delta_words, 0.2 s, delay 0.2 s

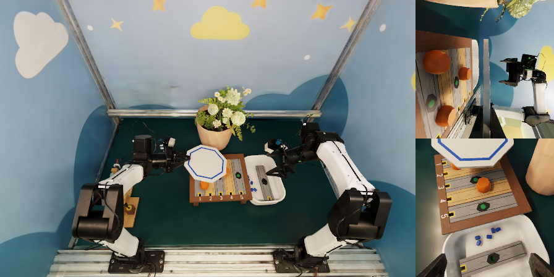R 263 683 439, -69 71 14, 20 1 98, 91. L -74 698 470, 95 20 22, 20 -98 3, 6. Camera 890, 1 77 64, 100 -2 0

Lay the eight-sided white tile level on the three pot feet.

R right 0 tipaway 0 open 1 L right 20 down 15 away 5 cw 3 tipright 8 close 6
